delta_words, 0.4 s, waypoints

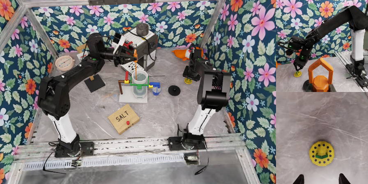R 333 796 607, 18 91 38, 90 1 -44, 43. L -21 528 521, 98 0 -18, -18 0 -98, 16. Camera 875, -1 85 53, 100 1 0

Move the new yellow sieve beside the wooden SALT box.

R right 4 down 26 away 5 tipaway 0 open 1 L right 0 tipaway 0 close 16
